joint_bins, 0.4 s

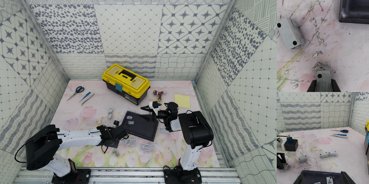R joints 9 105 34 67 -71 -4, 324 -86 158, 15 99 -1, 99 -15 -1, 48. L joints -58 91 47 -39 -22 -42, 192 105 31, 34 8 -94, -23 -96 -16, 19. Camera -109 -63 886, 63 0 -77, 0 -100 0

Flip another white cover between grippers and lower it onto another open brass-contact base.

128 128 128 128 128 128 141 135 105 98 162 138 136 21
